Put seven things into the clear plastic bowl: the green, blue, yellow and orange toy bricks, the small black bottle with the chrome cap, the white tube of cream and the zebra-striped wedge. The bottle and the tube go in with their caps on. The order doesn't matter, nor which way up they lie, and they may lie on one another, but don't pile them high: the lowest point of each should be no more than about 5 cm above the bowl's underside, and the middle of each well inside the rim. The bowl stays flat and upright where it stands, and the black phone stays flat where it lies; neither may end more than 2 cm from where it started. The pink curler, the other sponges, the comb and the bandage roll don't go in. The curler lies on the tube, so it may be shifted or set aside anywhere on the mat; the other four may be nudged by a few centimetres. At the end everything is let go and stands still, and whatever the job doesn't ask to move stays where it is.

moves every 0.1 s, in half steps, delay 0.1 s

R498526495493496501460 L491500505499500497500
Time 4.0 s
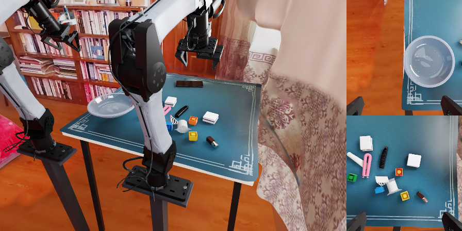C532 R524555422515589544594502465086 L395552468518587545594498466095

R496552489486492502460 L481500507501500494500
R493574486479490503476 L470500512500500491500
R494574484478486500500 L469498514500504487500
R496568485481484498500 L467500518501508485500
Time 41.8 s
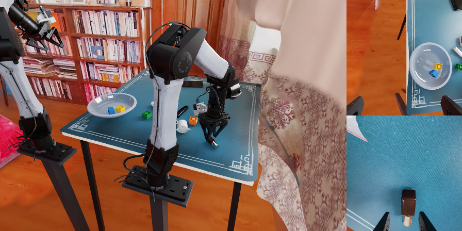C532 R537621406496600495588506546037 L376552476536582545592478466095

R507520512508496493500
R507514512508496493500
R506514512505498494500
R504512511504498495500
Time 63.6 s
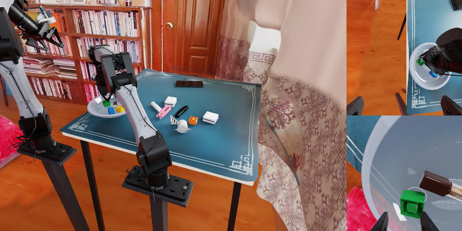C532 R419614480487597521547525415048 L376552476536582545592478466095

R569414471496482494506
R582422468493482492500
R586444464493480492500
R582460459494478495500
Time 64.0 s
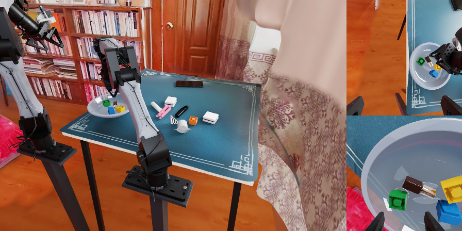C532 R433608476491598515553518417051 L376552476536582545592478466095

R578468457495476496500
R569462471504474502500
R567458481507474503500
R567460481509474504500
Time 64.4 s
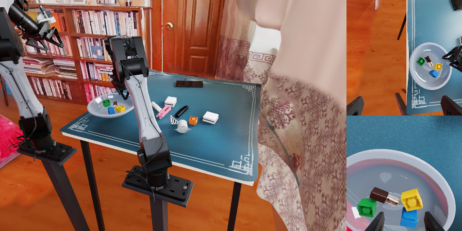C532 R447608469494599509560511421051 L376552476536582545592478466095

R569462482507474503500
R567464481507474503500
R567464481507474503500
R568468479505474503500
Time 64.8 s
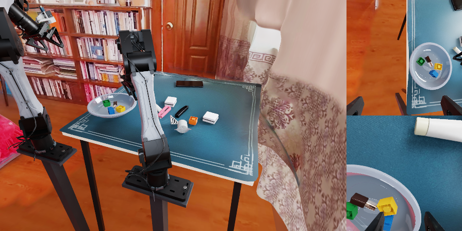C532 R460607464494600507567509426051 L376552476536582545592478466095

R568468477505474503500
R570468478506474501500
R569470476504474500500
R569470476504474500500
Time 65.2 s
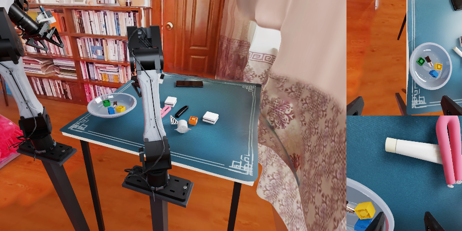C532 R473606460494600504573507432051 L376552476536582545592478466095

R570470474504474502500
R573472473502474501500
R572472470502474501500
R571474467502472501500
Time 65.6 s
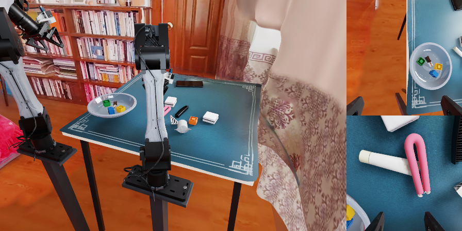C532 R487606456495600503578506438051 L376552476536582545592478466095

R571474463500472500500
R570474465500472500500
R572474466500472500500
R573476464498472499500
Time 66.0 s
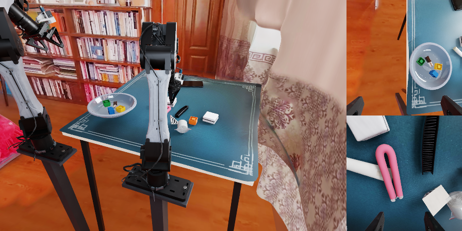C532 R499605451495600500583504445051 L376552476536582545592478466095

R574478462498472499500
R574480462498472499500
R572484461498472499500
R569488462498474499500
